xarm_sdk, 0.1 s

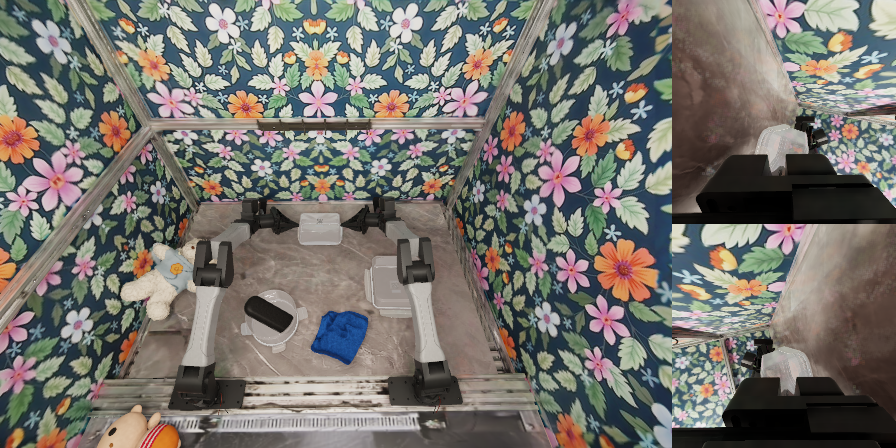R 577 -94 54, 33 90 -29, -24 -22 -95, 0. L 579 97 52, 35 -89 -30, 24 -22 94, 0. Camera -115 -54 906, 63 -1 -77, -1 -100 0
right.set_servo_cartesian([576.7, -93.8, 53.6, -106.8, 8.2, -22.5])
right.set_gripper_position(0)
left.set_servo_cartesian([578.8, 97.1, 51.8, 107.7, 8.0, 23.8])
left.set_gripper_position(0)

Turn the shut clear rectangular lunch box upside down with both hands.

right.set_servo_cartesian([588.7, -115.0, 73.9, -107.0, 3.7, -25.8])
left.set_servo_cartesian([588.7, 116.7, 73.1, 107.1, 3.6, 26.0])
